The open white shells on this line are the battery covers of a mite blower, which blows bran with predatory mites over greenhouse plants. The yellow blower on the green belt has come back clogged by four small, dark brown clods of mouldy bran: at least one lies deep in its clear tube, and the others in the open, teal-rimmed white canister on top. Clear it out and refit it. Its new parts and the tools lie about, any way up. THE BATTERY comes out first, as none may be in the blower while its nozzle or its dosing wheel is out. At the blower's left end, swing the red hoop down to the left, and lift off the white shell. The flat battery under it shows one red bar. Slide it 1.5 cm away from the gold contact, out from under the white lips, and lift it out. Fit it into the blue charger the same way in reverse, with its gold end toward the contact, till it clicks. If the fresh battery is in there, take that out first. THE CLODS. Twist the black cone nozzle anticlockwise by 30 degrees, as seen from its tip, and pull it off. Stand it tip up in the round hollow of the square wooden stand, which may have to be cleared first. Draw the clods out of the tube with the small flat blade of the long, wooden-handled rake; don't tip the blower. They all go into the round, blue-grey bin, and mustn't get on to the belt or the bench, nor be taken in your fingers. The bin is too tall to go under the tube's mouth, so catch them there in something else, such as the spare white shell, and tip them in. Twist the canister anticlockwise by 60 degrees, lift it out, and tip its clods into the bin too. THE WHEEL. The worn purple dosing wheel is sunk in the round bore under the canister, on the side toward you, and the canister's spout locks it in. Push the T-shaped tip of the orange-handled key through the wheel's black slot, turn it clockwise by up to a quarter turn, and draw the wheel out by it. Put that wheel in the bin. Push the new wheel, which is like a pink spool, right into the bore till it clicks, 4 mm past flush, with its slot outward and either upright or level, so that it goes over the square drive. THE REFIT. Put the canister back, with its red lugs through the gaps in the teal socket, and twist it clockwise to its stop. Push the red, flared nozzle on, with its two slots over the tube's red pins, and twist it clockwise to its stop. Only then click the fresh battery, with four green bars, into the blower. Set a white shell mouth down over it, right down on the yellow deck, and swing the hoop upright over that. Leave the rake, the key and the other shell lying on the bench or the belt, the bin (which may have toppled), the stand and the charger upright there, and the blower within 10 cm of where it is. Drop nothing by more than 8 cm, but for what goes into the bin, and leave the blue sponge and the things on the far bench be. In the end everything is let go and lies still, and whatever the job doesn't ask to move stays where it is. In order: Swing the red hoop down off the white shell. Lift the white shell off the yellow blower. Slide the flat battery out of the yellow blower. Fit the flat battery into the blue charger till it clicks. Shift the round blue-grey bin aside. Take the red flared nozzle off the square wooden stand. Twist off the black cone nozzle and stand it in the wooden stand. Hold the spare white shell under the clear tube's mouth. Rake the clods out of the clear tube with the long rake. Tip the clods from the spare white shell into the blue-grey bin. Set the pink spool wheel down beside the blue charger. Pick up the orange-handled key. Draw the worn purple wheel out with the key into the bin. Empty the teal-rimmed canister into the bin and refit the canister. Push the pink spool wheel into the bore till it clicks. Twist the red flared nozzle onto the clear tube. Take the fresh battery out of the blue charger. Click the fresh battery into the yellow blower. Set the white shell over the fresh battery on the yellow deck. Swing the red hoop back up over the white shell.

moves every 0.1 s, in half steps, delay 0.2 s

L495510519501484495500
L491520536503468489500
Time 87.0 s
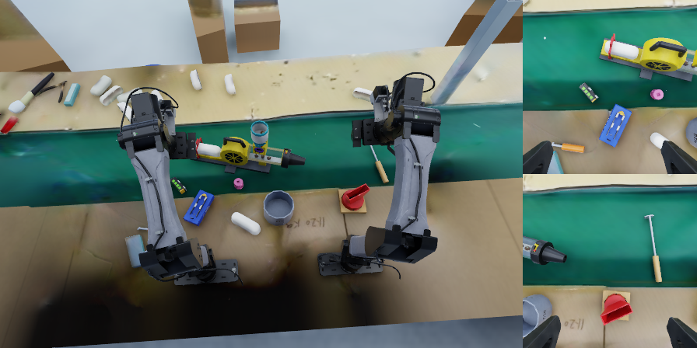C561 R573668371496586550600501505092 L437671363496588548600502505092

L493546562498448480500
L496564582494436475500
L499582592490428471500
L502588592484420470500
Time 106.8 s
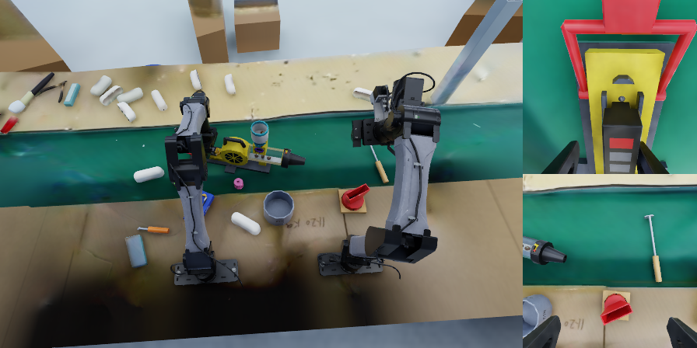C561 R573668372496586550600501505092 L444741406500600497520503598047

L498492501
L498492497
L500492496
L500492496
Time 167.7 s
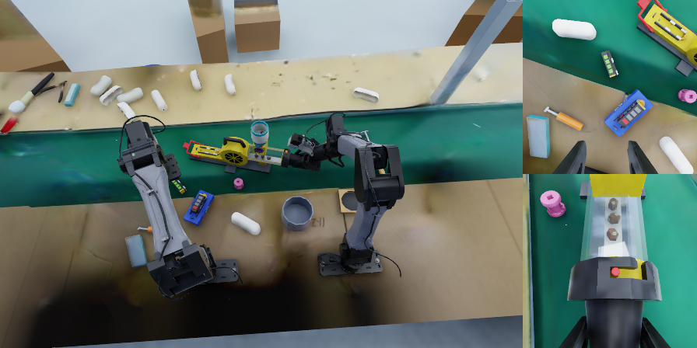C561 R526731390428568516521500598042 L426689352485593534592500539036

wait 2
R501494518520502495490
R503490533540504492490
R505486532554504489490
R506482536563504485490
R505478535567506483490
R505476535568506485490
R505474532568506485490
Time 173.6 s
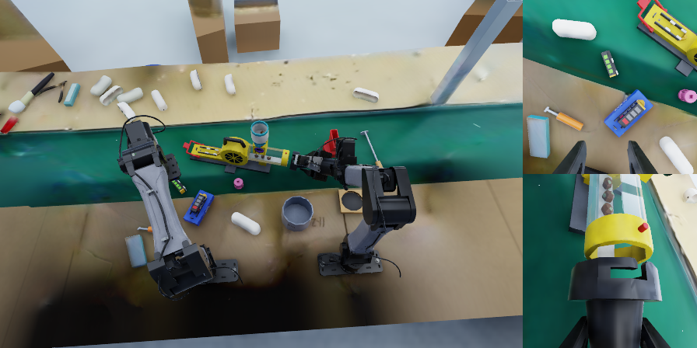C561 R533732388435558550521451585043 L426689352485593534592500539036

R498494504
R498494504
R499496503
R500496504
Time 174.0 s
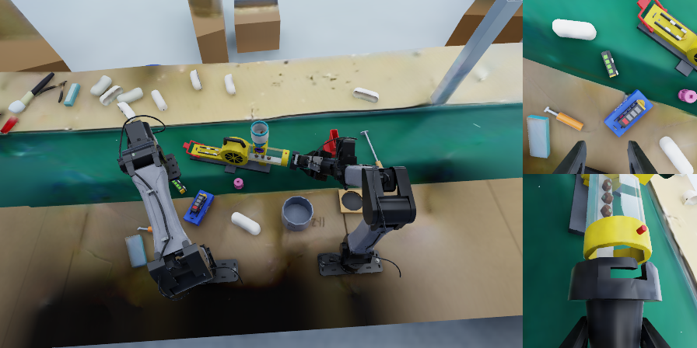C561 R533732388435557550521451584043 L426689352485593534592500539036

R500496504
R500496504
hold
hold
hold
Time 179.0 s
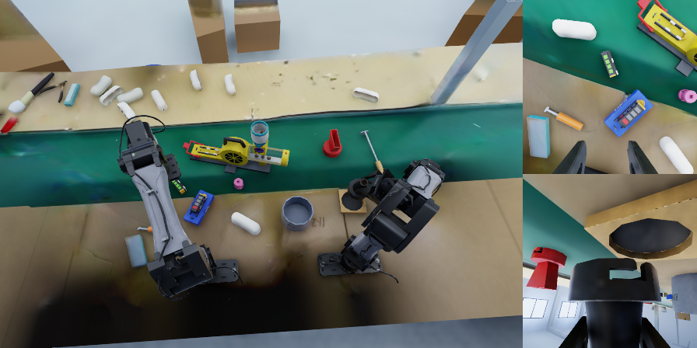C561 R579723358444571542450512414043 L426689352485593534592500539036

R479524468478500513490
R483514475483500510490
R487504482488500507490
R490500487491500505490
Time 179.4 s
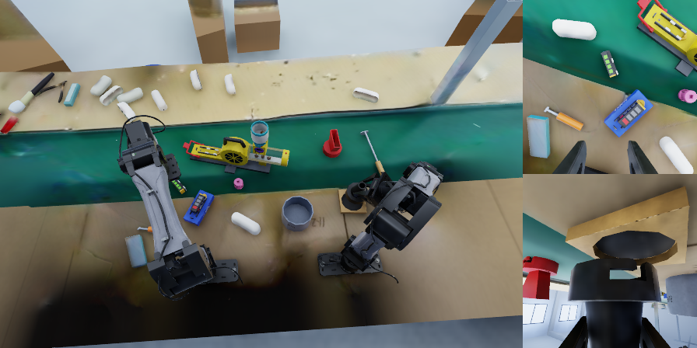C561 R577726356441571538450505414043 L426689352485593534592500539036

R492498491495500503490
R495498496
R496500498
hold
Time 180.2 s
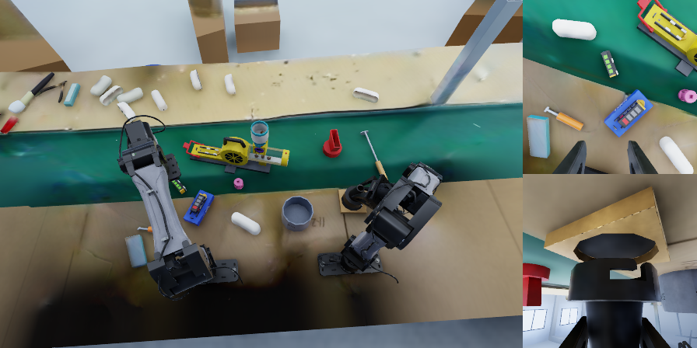C561 R576726354439572535449499414043 L426689352485593534592500539036

R504510507502504496490
R506516506503504493490
R509516511505504490490
R509516511505502490490
R506514510507500489490
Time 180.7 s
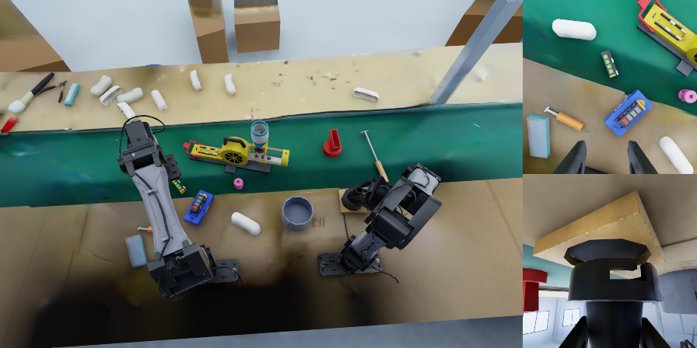C561 R575728353439571534448495415043 L426689352485593534592500539036

R506508510508500490490
R507504512508500490490
R511500514510500489490
R512498516510498489490
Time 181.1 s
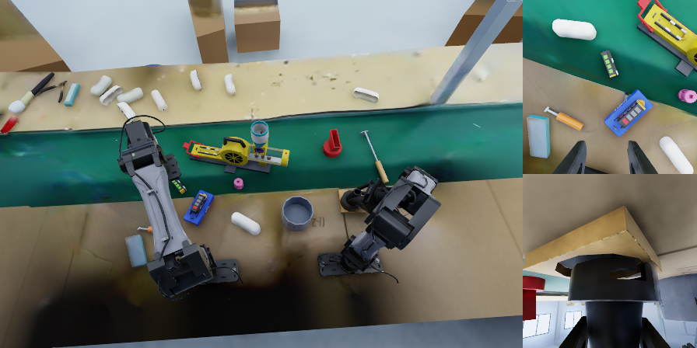C561 R574730352439572533447494415042 L426689352485593534592500539036

R511498514511498491490
R511498514511498491490
R510498513509498492490
R508498509506498494490
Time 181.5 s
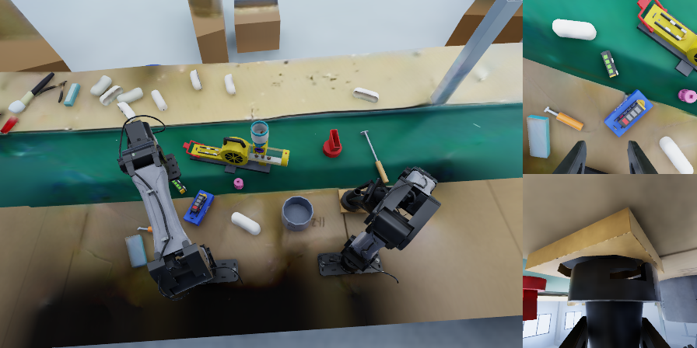C561 R574731352440573534447496416042 L426689352485593534592500539036

R503498505
R502498503
hold
hold
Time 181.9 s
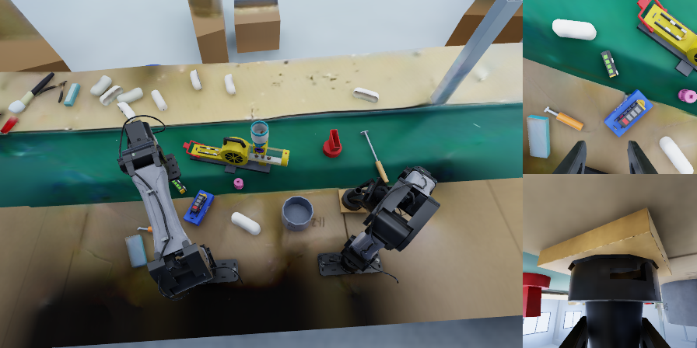C561 R575730354442573536447499415042 L426689352485593534592500539036

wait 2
R503500501
R503502501
R501506502
R501510502
R501512502
R499516498
R498518497
R497522495
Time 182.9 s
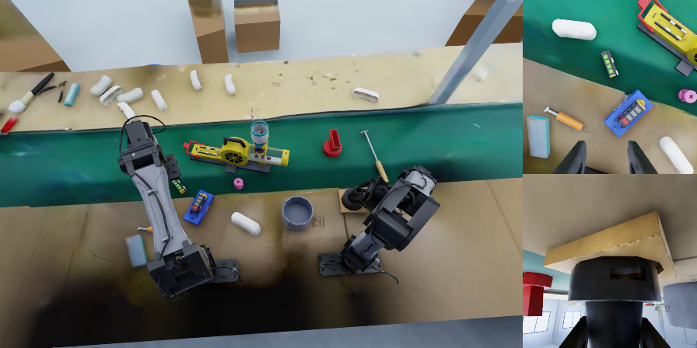C561 R576731354443573537447501415042 L426689352485593534592500539036

R497522495
R497522495
R500500500500500500490
hold
R502500499
hold
R498498497
R496498493
R496498493
R493500492
R492504491
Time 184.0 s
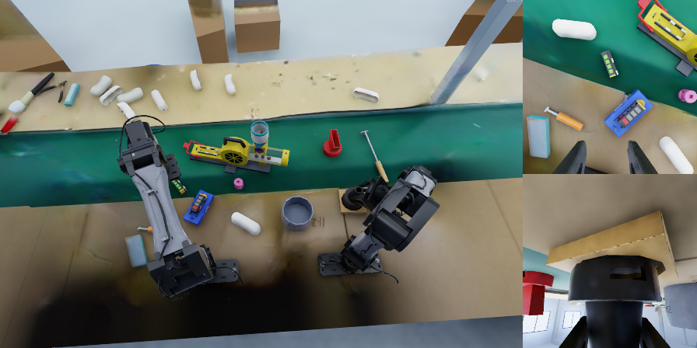C561 R576730355444574537447502415043 L426689352485593534592500539036

R491506489
R490506487
R490508487
R490510487
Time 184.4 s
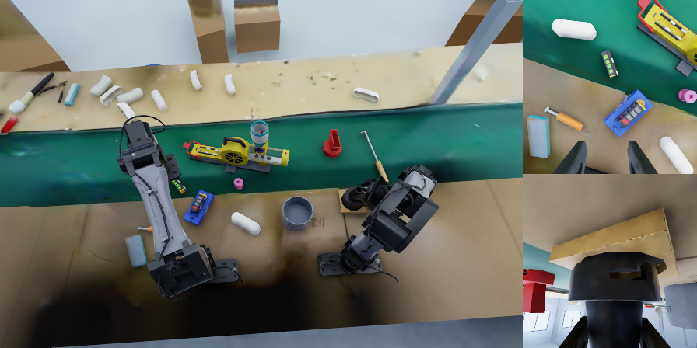C561 R576730355444574538447503415043 L426689352485593534592500539036

R490512487
R491514489
R493516492
R496518493
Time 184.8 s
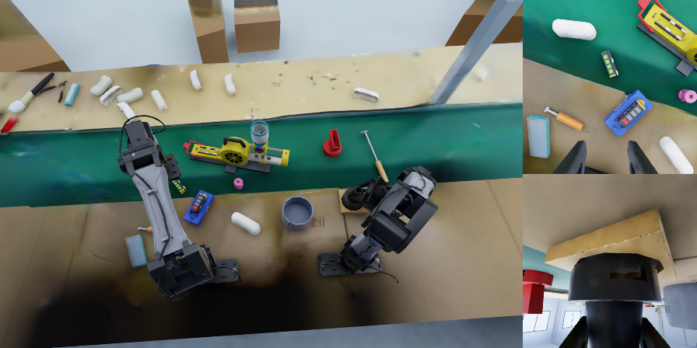C561 R576730354444574537447503415043 L426689352485593534592500539036

R497520495
R496518493
R494518494
R494518494
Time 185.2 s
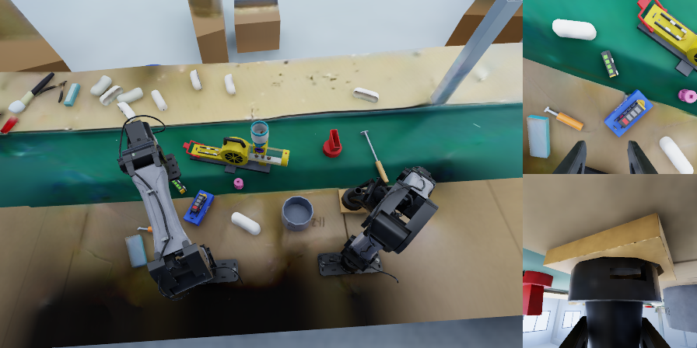C561 R576731354444574538447503415043 L426689352485593534592500539036

R496518493
R496518493
R496518493
R496518493
R500500500500500500490
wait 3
R498500497
R495500496
R494500494
R494500494
R493502492
R493502492
R493504492
R493504492
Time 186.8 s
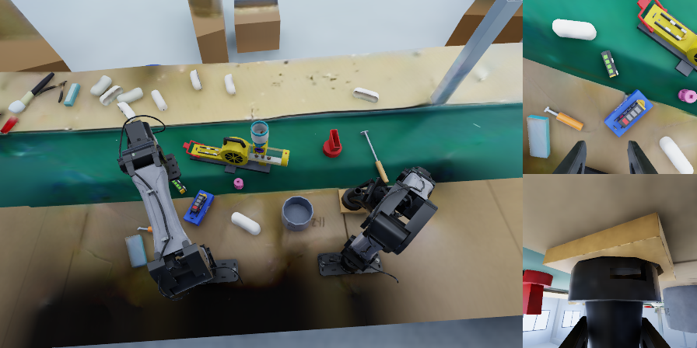C561 R575731354444574538447504415043 L426689352485593534592500539036

R494508494
R497510495
R498512497
R499514498
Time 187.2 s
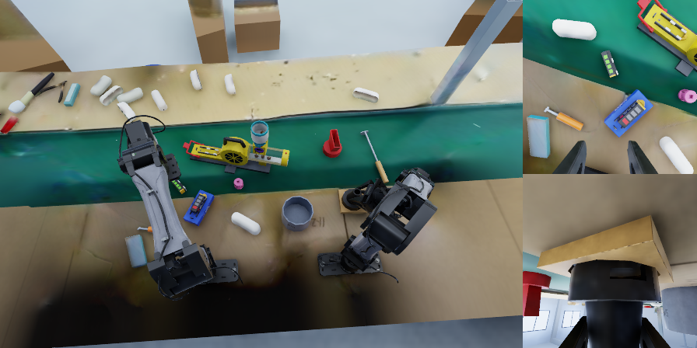C561 R575732353444574538447504415043 L426689352485593534592500539036

R498512497
R498510497
R497508495
R497508495
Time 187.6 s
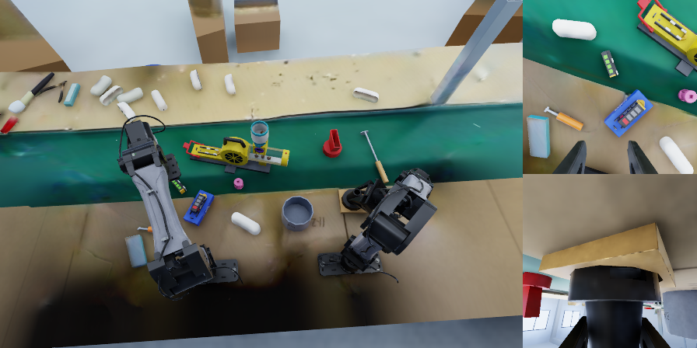C561 R575732354445574539447505415043 L426689352485593534592500539036

R497508495
R497508495
R497508495
R497508495
R495508496
R495508496497500502521
R495508496497500502521
R497508495497500502519
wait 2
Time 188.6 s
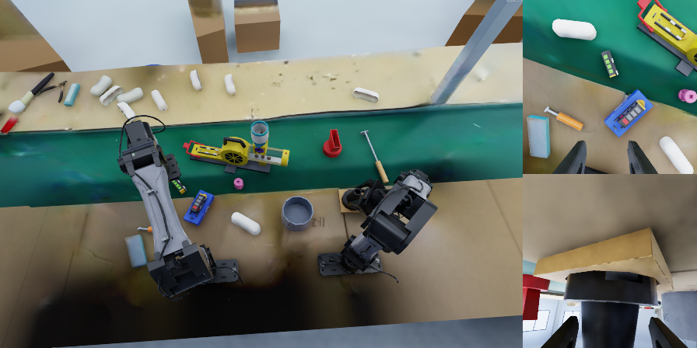C561 R575733353444574538447504415062 L426689352485593534592500539036

hold
R498480492498498504500
R496464481494498506500
R498448480494498506500
R503434482496498505500
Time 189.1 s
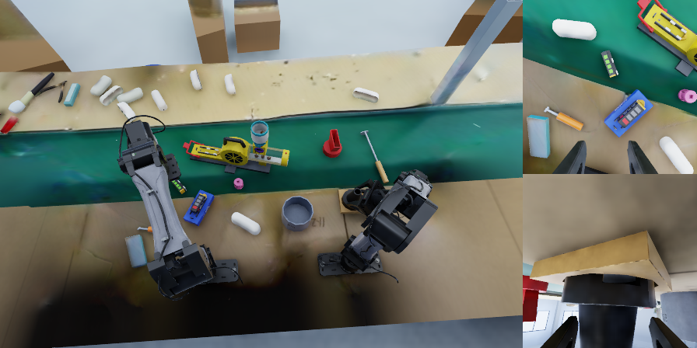C561 R574733353443574537448503415062 L426689352485593534592500539036

R507430484500496500500
R506428483501494497500
R493430481507478489500
R480432482513462483500
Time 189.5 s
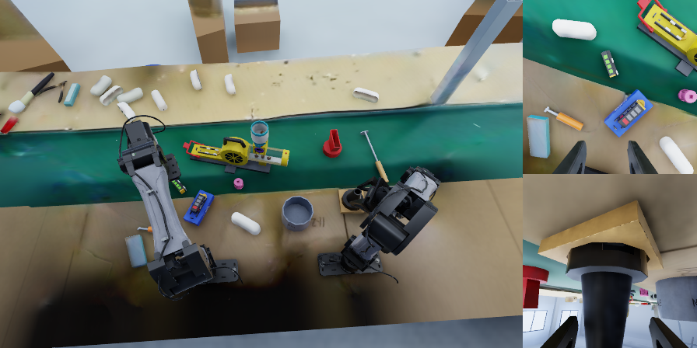C561 R576727352442573536449502414062 L426689352485593534592500539036

R460436484519444477500
R447440485521432473500
R438450486521426476500
R435458485521424476500
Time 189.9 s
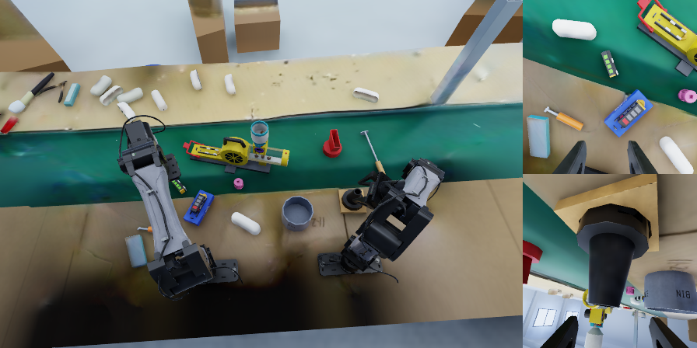C561 R573719351443576531468513406062 L426689352485593534592500539036

R431470486520424479500
R431474486520424479500
R431478486521424480500
R431480486521426480500
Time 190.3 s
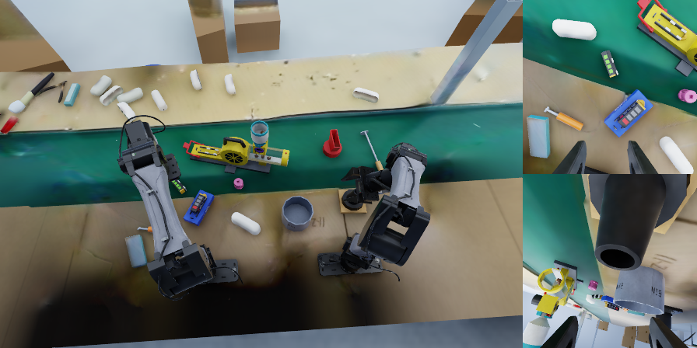C561 R562715351442580514510524404062 L426689352485593534592500539036

R431484483522426482500
R432488485523426484500
R434488488523426484500
R434490491526424485500
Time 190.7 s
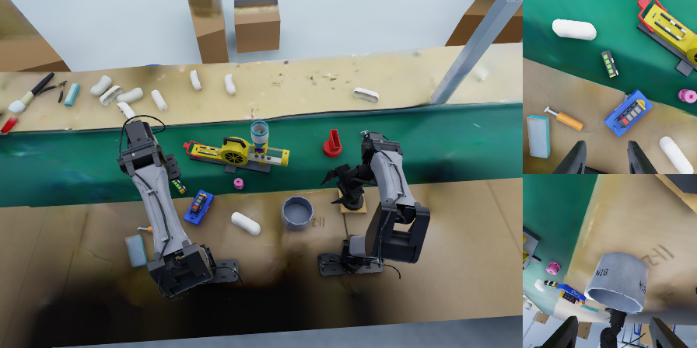C561 R548715348446584496551529419062 L426689352485593534592500539036

R433494494527424486500
R431498495527424486500
R431498497529426487500
R428496501532426488500
